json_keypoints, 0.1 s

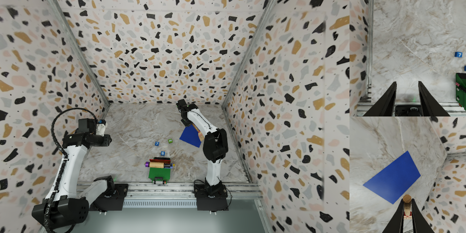R 415 -202 161, 38 -33 -86, 44 -76 48, 14. L 233 334 198, 48 -1 -87, 1 -100 1, 43. Camera -133 -52 872, 64 -3 -76, 0 -100 4
{"right": {"points": [370.0, -161.4, 264.5, 407.6, -188.4, 152.4, 422.6, -214.6, 169.1]}, "left": {"points": [175.0, 334.5, 302.9, 233.5, 302.3, 198.3, 233.0, 365.4, 197.6]}}

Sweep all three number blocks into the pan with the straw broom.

{"right": {"points": [360.7, -127.0, 303.9, 426.7, -154.3, 206.9, 431.7, -170.8, 217.0]}, "left": {"points": [175.0, 334.4, 302.7, 233.4, 301.8, 198.2, 233.0, 365.4, 197.5]}}
